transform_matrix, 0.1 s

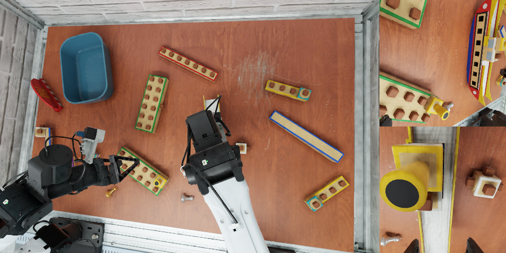R 284 -166 114, -2 0 -100, 15 -99 0, 46. L 255 87 144, 27 -57 -78, 15 -77 62, 93. Camera 318 -181 696, 9 17 -98, 7 -98 -17
right matrix: 0.988 0.151 -0.020 0.284 0.151 -0.988 0.000 -0.166 -0.020 -0.003 -1.000 0.114; gripper: 0.046
left matrix: 0.951 0.150 0.269 0.255 0.283 -0.770 -0.571 0.087 0.122 0.620 -0.775 0.144; gripper: 0.093

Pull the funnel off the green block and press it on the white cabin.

right matrix: 0.988 0.152 -0.005 0.277 0.152 -0.988 0.007 -0.169 -0.004 -0.008 -1.000 0.118; gripper: 0.047
left matrix: 0.896 0.403 0.187 0.249 0.442 -0.767 -0.466 0.099 -0.044 0.500 -0.865 0.132
